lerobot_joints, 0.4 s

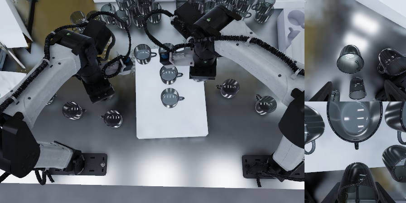R joints 41 108 94 -76 0 -46, 269 -78 125, 0 0 -100, 100 -5 0, 52. L joints -21 89 65 -71 0 42, 227 223 97, -7 3 -100, -89 -45 5, 81. Camera -15 8 851, 25 7 -96, 2 -100 -7
{"right_j1.pos": 40.8, "right_j2.pos": 108.4, "right_j3.pos": 94.0, "right_j4.pos": -75.7, "right_j5.pos": 0.1, "right_j6.pos": -46.1, "right_grip.pos": 55, "left_j1.pos": -20.8, "left_j2.pos": 88.9, "left_j3.pos": 65.0, "left_j4.pos": -70.6, "left_j5.pos": 0.1, "left_j6.pos": 42.3, "left_grip.pos": 86}

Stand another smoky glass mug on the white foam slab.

{"right_j1.pos": 42.1, "right_j2.pos": 111.6, "right_j3.pos": 92.7, "right_j4.pos": -71.1, "right_j5.pos": 0.2, "right_j6.pos": -48.6, "right_grip.pos": 44, "left_j1.pos": -19.7, "left_j2.pos": 87.4, "left_j3.pos": 60.9, "left_j4.pos": -63.3, "left_j5.pos": -0.3, "left_j6.pos": 45.2, "left_grip.pos": 88}
